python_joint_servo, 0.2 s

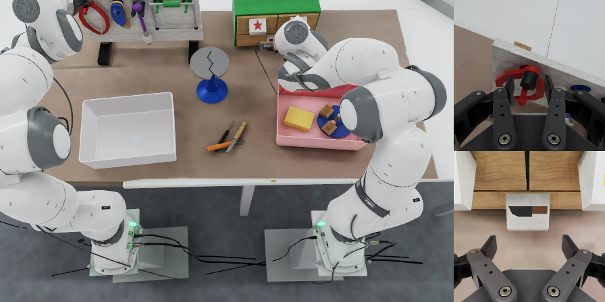R joints 11 18 4 -119 -36 166 46, 671 -204 70, 54 2 -84, 4 -100 0, 88. L joints -1 -4 2 -125 -17 169 -2, 687 478 290, 75 0 -66, 25 -93 27, 44. Camera -192 -12 1110, 38 1 -92, 0 -100 -1
right.servo_j([0.186, 0.312, 0.067, -2.081, -0.626, 2.895, 0.803])
right.gripper.move(0.088)
left.servo_j([-0.019, -0.078, 0.033, -2.174, -0.296, 2.944, -0.043])
left.gripper.move(0.044)

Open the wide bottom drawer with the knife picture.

right.servo_j([0.190, 0.385, 0.055, -2.015, -0.640, 2.907, 0.810])
right.gripper.move(0.087)
left.servo_j([0.000, -0.199, 0.029, -2.235, -0.244, 2.859, -0.076])
